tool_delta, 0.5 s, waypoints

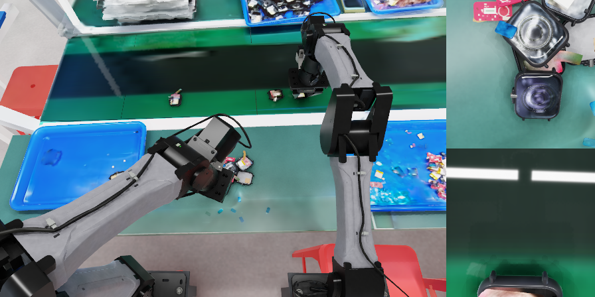R 206 695 542, 0 99 14, 100 0 2, 38. L -54 616 231, 10 96 24, 91 1 -41, 51. Camera 702, -4 89 46, 100 5 0

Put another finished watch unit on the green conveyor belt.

R497500500500499500496 L500500500500500500501
